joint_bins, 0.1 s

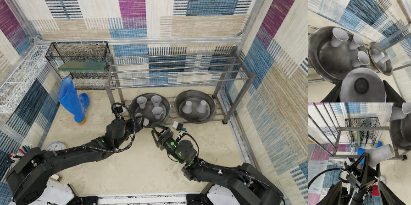R joints 42 69 15 59 -1 90, 269 -63 218, 74 67 6, 4 5 -100, 61. L joints -45 86 44 24 -15 -47, 348 18 189, 83 -47 -31, -19 -74 64, 60. Camera -111 -64 885, 63 0 -78, -2 -100 -1

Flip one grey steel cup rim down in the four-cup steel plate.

128 128 128 128 128 128 166 128 126 121 139 130 118 148
